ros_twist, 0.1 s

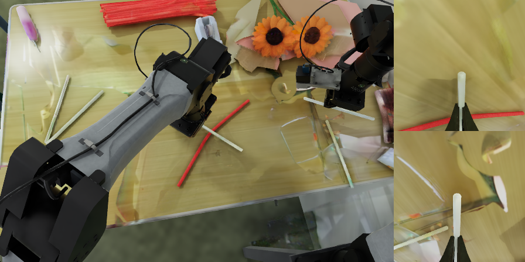R 352 -382 52, -1 0 -100, 89 -45 -1, 5. L 365 -55 27, 12 -17 -98, 71 -68 20, 5. Camera 119 36 621, 34 -14 -93, -18 -98 9

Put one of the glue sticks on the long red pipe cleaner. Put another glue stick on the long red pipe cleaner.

right_twist: {linear: {x: 0.000, y: 0.000, z: 0.000}, angular: {x: 0.00, y: 0.00, z: 0.00}}
right_gripper: {position: 0.000}
left_twist: {linear: {x: -0.003, y: 0.000, z: 0.005}, angular: {x: 0.00, y: 0.00, z: 0.00}}
left_gripper: {position: 0.000}
